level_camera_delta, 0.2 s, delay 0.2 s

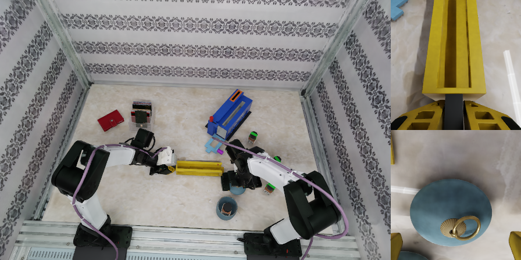R 181 919 316, 1 100 -3, 99 -1 11, 90. L -86 924 399, 76 65 -2, -4 3 -100, 12. Camera 954, 1 85 53, 100 -1 0

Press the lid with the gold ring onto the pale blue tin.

R494517511505500502501 L499501498497499502488
